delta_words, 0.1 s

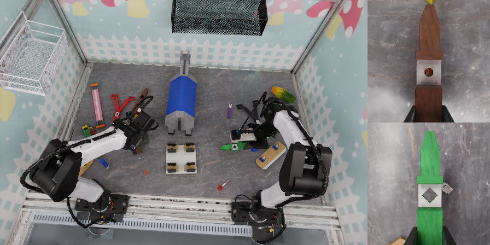R 267 856 381, -36 93 -4, -11 0 99, 24. L -191 895 417, -11 92 38, 96 1 27, 24. Camera 944, 1 87 49, 100 -1 0

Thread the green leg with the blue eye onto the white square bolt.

R right 0 close 24 L left 12 up 20 near 5 tipnear 1 close 23
